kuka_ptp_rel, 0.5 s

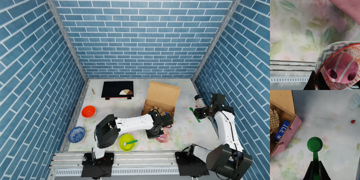R joints -23 64 57 -60 -18 -35, 248 -357 181, 45 12 -88, 25 -97 -1, 11. L joints -70 110 89 -63 3 -83, 117 -64 108, -1 -13 -99, 20 -97 12, 6. Camera -135 77 889, 64 -2 -77, -1 -100 1

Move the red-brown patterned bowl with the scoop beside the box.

R: GRIP(0.0)
L: PTP_REL {A1 0.44, A2 0.78, A3 -2.57, A4 3.15, A5 -0.09, A6 0.45}
L: GRIP(0.0)
